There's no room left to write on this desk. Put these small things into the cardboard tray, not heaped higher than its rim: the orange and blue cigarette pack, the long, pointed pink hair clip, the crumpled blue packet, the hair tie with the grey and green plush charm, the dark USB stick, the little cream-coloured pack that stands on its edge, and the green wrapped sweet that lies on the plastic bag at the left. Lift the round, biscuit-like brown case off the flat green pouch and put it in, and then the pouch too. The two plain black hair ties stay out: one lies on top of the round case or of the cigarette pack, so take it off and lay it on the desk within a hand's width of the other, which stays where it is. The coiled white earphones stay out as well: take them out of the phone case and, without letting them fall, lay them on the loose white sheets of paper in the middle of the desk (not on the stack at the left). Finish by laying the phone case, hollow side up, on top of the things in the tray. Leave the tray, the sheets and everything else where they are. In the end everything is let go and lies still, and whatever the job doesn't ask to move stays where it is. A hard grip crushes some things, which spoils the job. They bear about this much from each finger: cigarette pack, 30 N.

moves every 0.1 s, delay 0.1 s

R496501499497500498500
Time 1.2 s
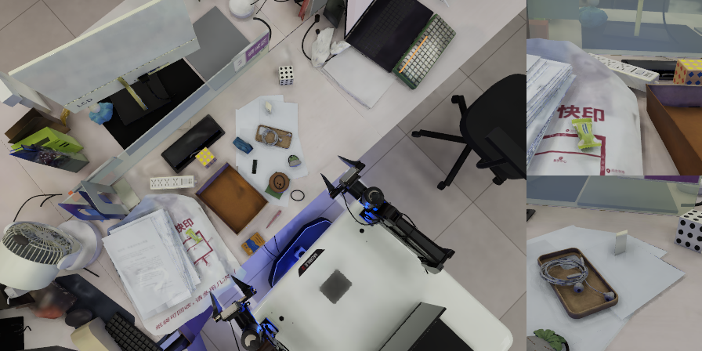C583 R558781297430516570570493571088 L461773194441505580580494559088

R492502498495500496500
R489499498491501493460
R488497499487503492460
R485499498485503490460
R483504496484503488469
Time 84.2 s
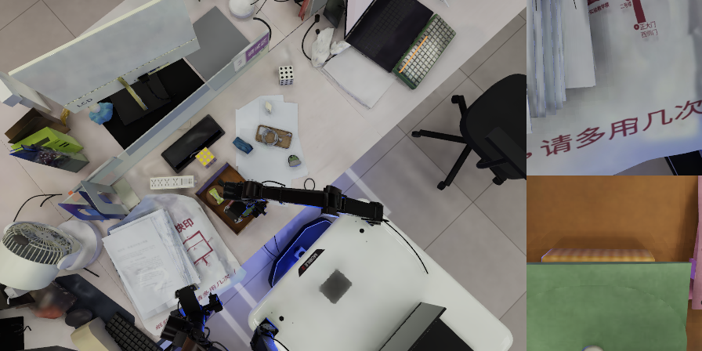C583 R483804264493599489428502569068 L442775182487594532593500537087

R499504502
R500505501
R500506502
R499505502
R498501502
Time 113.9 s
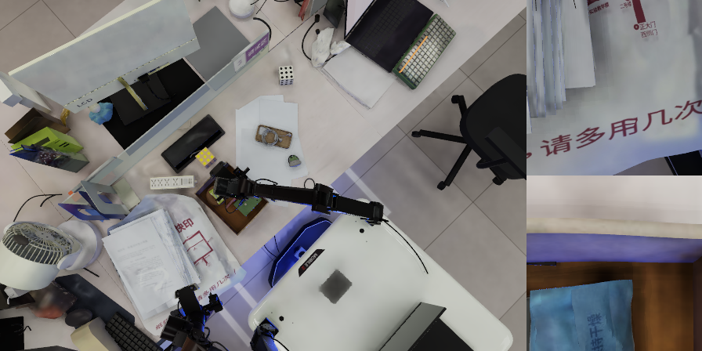C583 R463808286471591530569498572047 L442775182487594532593500537087

R532455496500495499528
R538473504500491497516
R538487509499488496500
R532494510499487496500
R530494511498486498500
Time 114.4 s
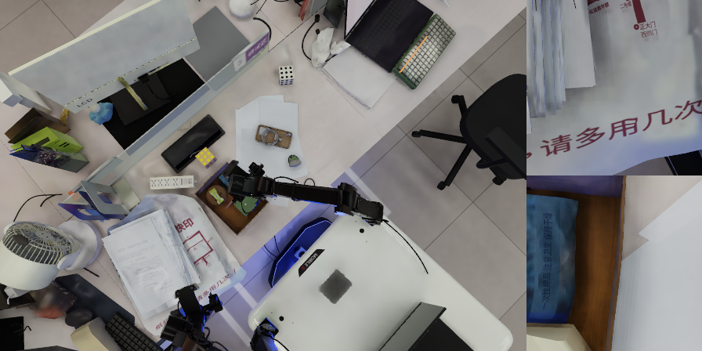C583 R479794286472592526561496579074 L442775182487594532593500537087

R531496510498485498500
R530497510498485498500
R530499512499485498500
R532500512499484499500
R530501511499485499500
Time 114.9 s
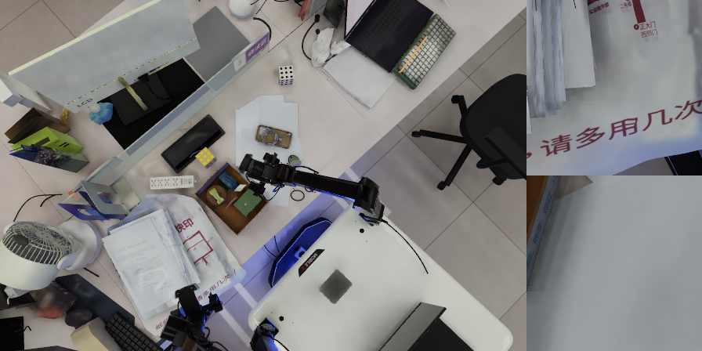C583 R495793292472594518543495590074 L442775182487594532593500537087

R529501511499485499500
R531503512498484499500
R530503511498485499500
R530503512498485500500
R531504511498484500500
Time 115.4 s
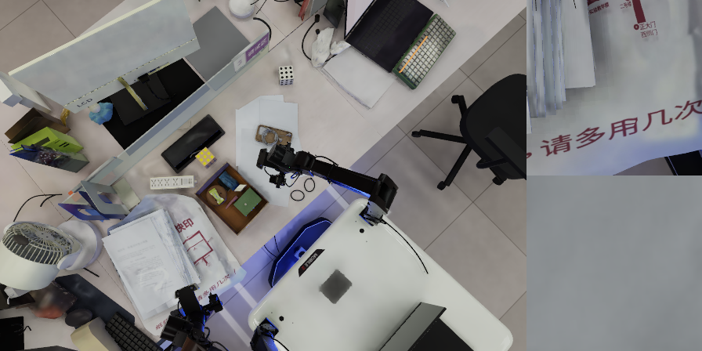C583 R511794299473596511524496597074 L442775182487594532593500537087

R529505510498484500500
R528505510499485500500
R525505508498486500500
R522504506498487501500
R518504505498489501500
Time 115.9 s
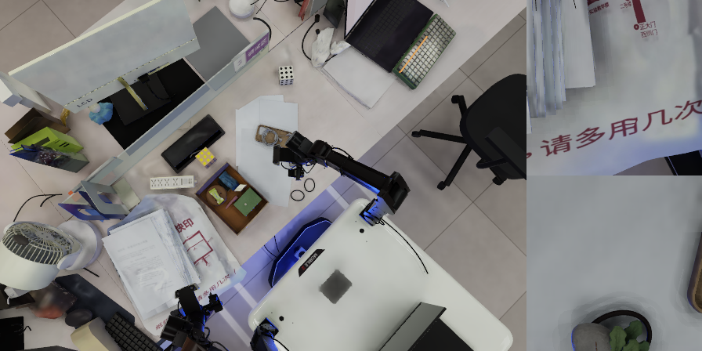C583 R525797305473596504504497600074 L442775182487594532593500537087

R512502502498492501500
R509502500498494501500
R509502499498495501500
R509502499498495500500
R508502500498496500500
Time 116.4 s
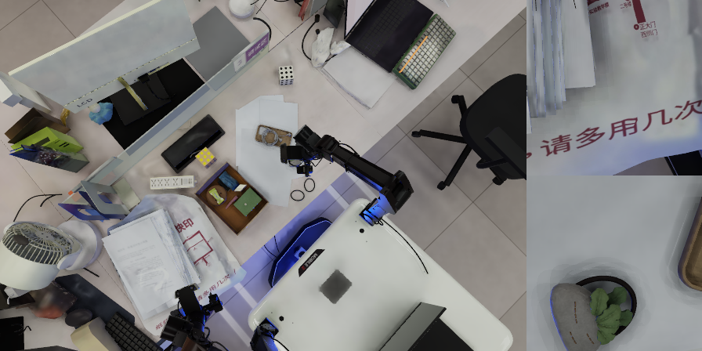C583 R531798307473596501494498600074 L442775182487594532593500537087

R507502499498496501500
R507502499498496501500
R507502499498496501500
R504501498498497501500
R502501497498498501500
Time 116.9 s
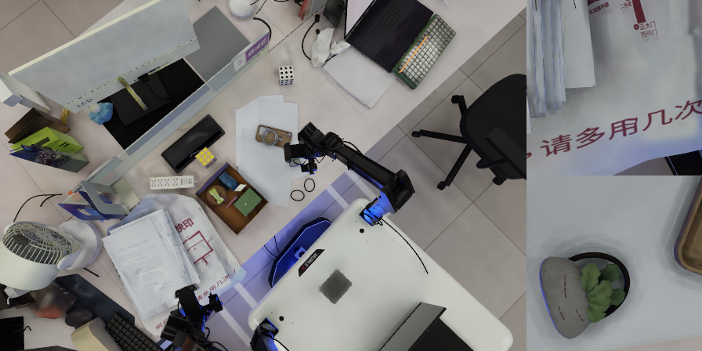C583 R534799309474597499490498599074 L442775182487594532593500537087

R500500496
R500500496
R500500496
R500500496
R500500498
